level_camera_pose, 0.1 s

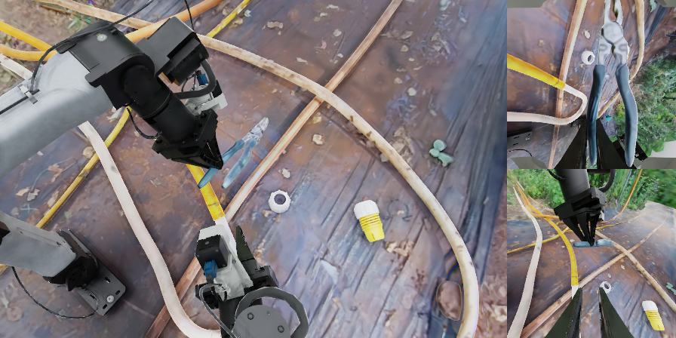R -32 502 77, -15 37 92, 95 -21 24, 23. L -66 521 203, 50 81 -31, 82 -55 -14, 13. Camera 753, 0 94 35, 100 0 0
R492626269485537592595479524023 L483630301550581469582445486013

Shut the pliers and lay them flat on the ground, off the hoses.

R495628268488537592596479521023 L485635313548586486579450465000
